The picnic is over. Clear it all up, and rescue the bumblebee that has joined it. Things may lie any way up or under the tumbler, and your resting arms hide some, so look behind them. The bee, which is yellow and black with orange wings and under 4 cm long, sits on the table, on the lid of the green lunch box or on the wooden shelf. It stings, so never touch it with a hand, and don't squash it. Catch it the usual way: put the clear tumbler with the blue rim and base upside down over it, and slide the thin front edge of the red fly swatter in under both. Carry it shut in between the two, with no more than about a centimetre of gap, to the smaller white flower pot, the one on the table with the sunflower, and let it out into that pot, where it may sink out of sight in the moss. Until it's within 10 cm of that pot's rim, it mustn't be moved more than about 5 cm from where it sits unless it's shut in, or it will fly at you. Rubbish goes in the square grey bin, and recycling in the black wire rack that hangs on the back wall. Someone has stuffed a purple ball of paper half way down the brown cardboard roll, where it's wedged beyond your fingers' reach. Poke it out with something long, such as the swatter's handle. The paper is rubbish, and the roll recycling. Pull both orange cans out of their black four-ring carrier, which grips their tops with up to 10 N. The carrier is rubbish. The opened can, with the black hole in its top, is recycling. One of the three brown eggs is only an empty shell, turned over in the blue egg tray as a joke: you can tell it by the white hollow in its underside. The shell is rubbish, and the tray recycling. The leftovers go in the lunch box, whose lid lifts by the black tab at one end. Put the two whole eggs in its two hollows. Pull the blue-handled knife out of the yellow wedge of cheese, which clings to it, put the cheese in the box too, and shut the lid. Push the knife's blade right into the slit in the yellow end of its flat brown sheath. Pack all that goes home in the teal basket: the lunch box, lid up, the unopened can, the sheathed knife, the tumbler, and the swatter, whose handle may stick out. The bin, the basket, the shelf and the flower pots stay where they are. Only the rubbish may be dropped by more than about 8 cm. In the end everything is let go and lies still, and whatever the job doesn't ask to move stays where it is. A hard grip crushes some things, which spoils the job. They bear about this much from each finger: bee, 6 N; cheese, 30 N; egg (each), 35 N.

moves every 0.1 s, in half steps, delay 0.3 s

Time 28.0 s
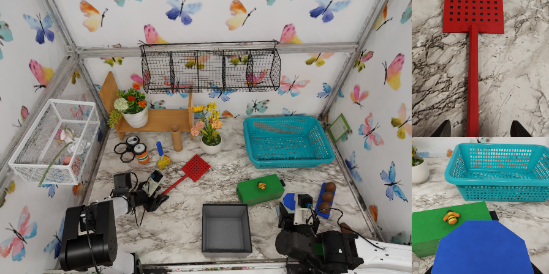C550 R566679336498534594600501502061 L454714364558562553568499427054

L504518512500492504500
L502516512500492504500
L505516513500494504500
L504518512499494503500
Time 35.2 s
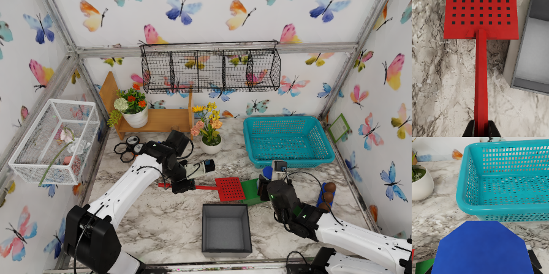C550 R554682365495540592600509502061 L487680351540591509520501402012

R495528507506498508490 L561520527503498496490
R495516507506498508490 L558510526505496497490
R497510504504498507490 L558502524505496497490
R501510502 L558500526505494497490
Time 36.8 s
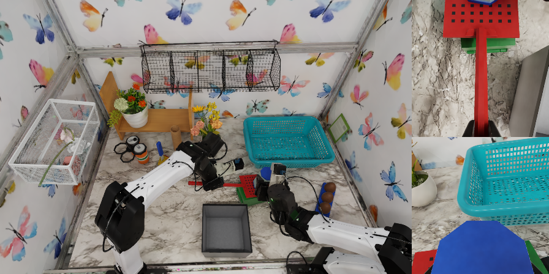C550 R553688368492534594599515503061 L511688358541591510520502402012

R497514495493498495490 L539506507501500497490
R497506495495498498490 L533510503
R498500496495500498490 L528514501499502498490
R498500496 L528516501
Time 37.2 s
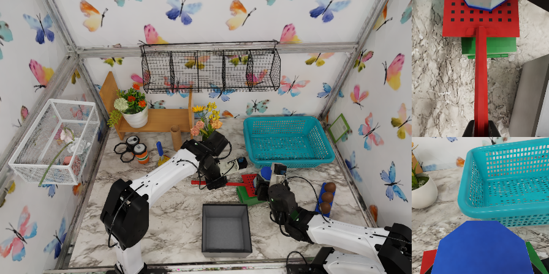C550 R553687368492533594599516502061 L513687358539591510520502402012

R498500496 L528516501
R498500496 L528514501
L528514501
R496500497 L528514501
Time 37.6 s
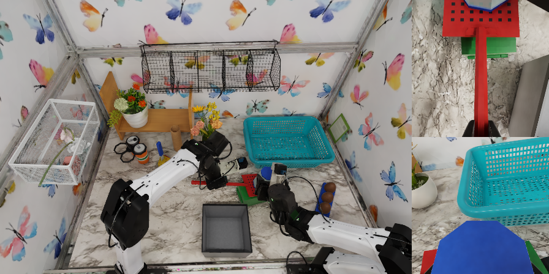C550 R553687368493533594599517502061 L513687358539591510520502402012

R496500497 L525512501
R496500497 L518508500
R495498498 L512500498
R496498500 L510498497
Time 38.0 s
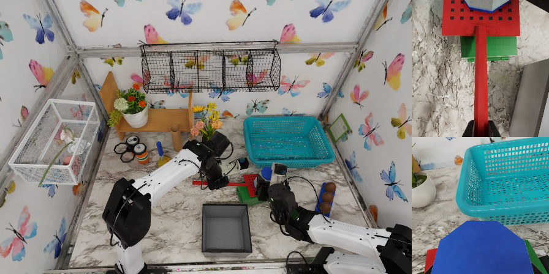C550 R554688367493534594599516501061 L515689359539591510520502402012

L508498498
L504498498
L504498498
hold
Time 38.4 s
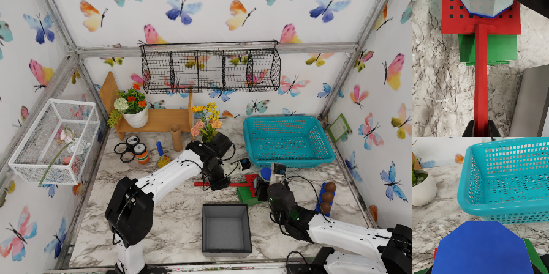C550 R553688367493535593599515502061 L516690359540591510520501402012

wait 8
R496482500503500501490 L491482496502502490490
R490462498 L478468493502502483490
R462464500502502499490 L451468487502498481490
R438466503504504498490 L425462485504494482490
R454466510507510501490 L433458492506494486490
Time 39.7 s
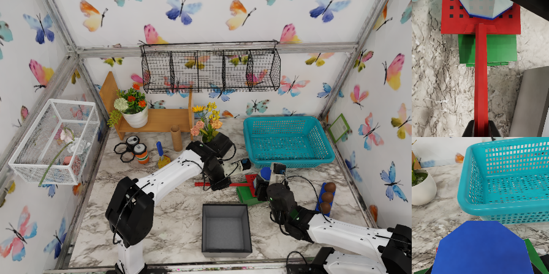C550 R553688367493536593599514502061 L516690359540591509520501402012

R456468518511514503490 L435462500508492485490
R456470523513518503490 L435466504511490483490
R465470523513518504490 L445466503510492481490
R459464535516514505490 L443466511511488483490
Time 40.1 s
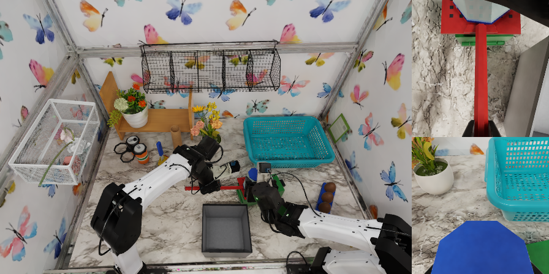C550 R541687366489541591599509508061 L507691356542590508523498403012

R461460543516514505490 L447466523513488482490
R465458545518514504490 L453466522513490482490
R461460556517510507490 L450466530513488482490
R462462567516510505490 L451466536515486481490
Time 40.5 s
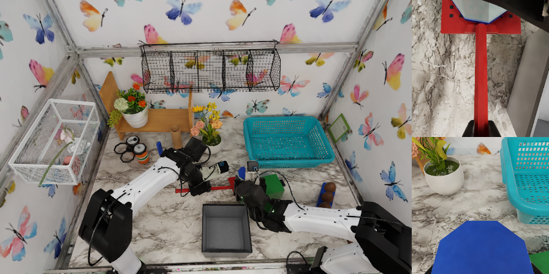C550 R532688368490541591599507508061 L499692356543590510528498404012

R469460563515510508490 L461466534516488483490
R467460571517508507490 L461470543514486484490
R468458577516508505490 L463476551514486484490
R478458570516510505490 L471476544514490484490
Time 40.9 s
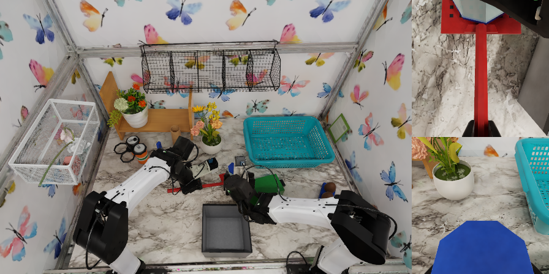C550 R523688374490541591600504509061 L490693359544589513535497406012

R481462577517508502490 L479472560516486483490
R489466582517508502490 L487466574517484480490
R494466575517510502490 L491464570516486483490
R502460578518510504490 L496458574518486482490
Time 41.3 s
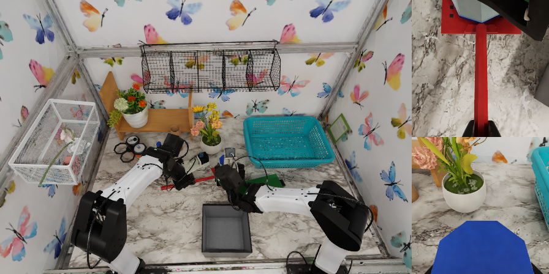C550 R516688382490541591599504510061 L485693364545588519542498409012

R511458573518512504490 L503456571518488482490
R512460575518512504490 L503458571518488482490
R511462564516510505490 L502460564516490483490
R511462555516510505490 L500460556517490485490
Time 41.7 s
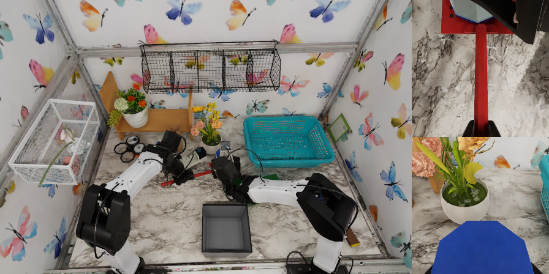C550 R514689391491540591600501510061 L483695371545587522547498412012

R513460552516510505490 L500456552517492485490
R514460549517512507490 L499456550518492486490
R514462545517512507490 L498458548516492487490
R515462537517512507490 L497458542516492487490
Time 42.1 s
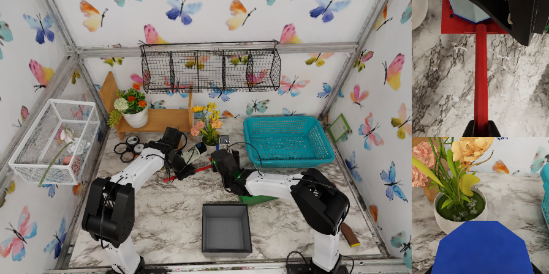C550 R514689398492540591600499509061 L484696377546585524550498413012

R517462529515512508490 L495460534515494490490
R521462523515514508490 L494464528516496492490
R524462519515514508490 L494468523515496494490
R524462519515514508490 L492468524515496494490
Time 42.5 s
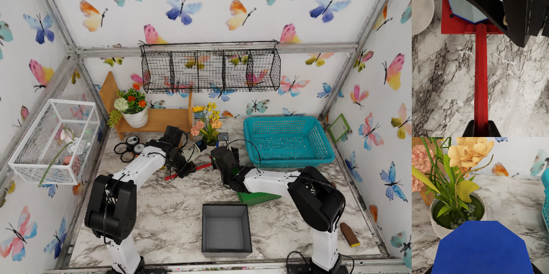C550 R514689401493540592600498509061 L485696379546585525551497414012

R523462518515514508490 L490468525515496494490
R521462519515514508490 L490468525515496494490
R522462520515514508490 L490468525515496494490
R521462519515514508490 L490468525515496494490
R521462519515514508490 L490468525515496494490
R520464517513514507490 L493470522513496495490
R516470514512510505490 L491472518511496494490
R512476510509508504490 L490476512510496497490
R507480505506506503490 L490478507508496498490
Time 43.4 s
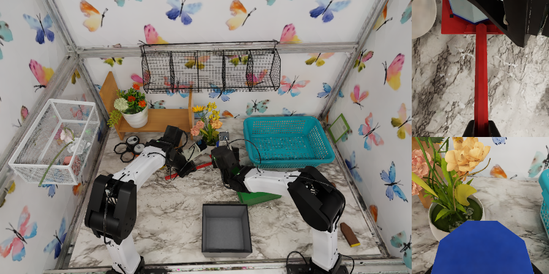C550 R515688402494537593600499506061 L485695380547584527551499414012

R506488503 L493484504
R507496501 L495488503
R506502499 L496494502
R505506497 L497496499
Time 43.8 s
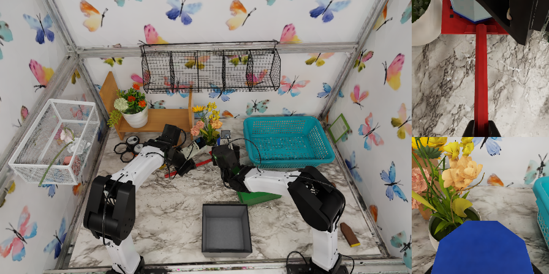C550 R515685403495533594600502504061 L485694382548582530552500414012

R505508497
R505510497
R504510498
R504510498
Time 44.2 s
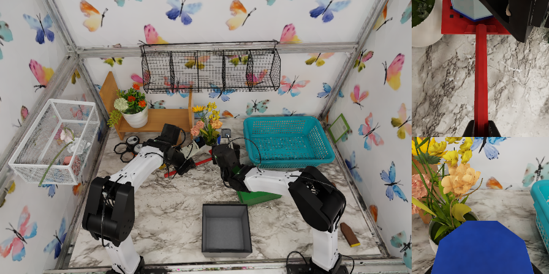C550 R515683403496532595600502503061 L484692382548582531552501415012

R504508498
R502506499
R502506499
R502506499
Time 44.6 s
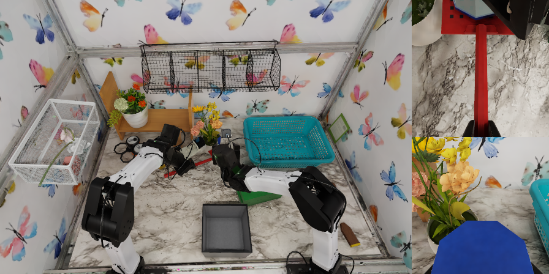C550 R515684403497533594600501503061 L484693382548582531552501415012

R502504499
R500504500
hold
hold
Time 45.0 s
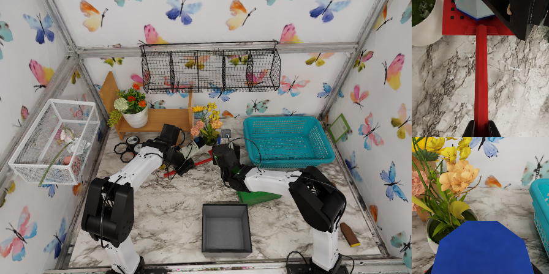C550 R516684403497533594600501503061 L484692382548582531552502415012

R500478500
R499454498
R499434498
R496418497
R515436481498498505490 L500506496
R536456466493498508490 L499514489492502502490
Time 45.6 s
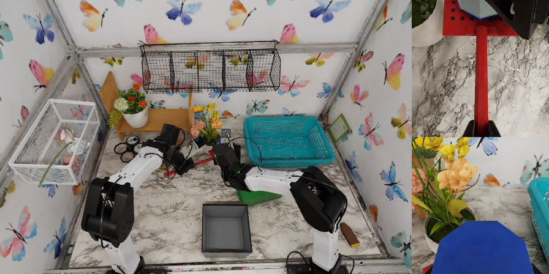C550 R516683403498535594600499503061 L484692382548582532552502415012

R549472455489496510490 L497518486488502504490
R553476450488496511490 L496520484488502504490
R549476447489496513490 L497518486489500506490
R543474448491496514490 L496518488491500505490
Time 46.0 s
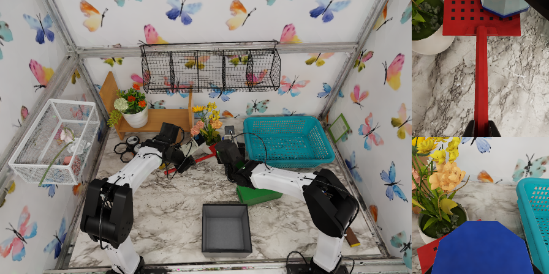C550 R522680399500541591600495502061 L484690384550579535552505415012

R535472455494496514490 L498516492493500504490
R526470464497496515490 L499514494493500504490
R516468474499496516490 L500514496495500503490
R510468479501496515490 L498514496
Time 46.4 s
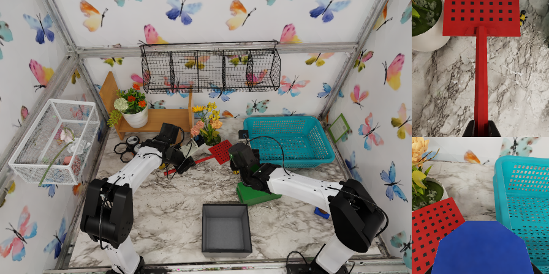C550 R535681389502552585600494502061 L484690383549580533552503415012

R503466485504496516490 L498514496
R497466490506496515490 L499512498
R495464494506496517490 L499508498
R488462499509496518490 L499506498
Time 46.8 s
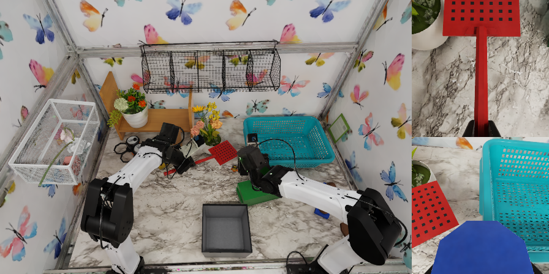C550 R540681385502557582600494502061 L484691382549581532552502415012

R482454509514496518490
R475446517520496517490
R473446518520496517490
R473446518520496517490
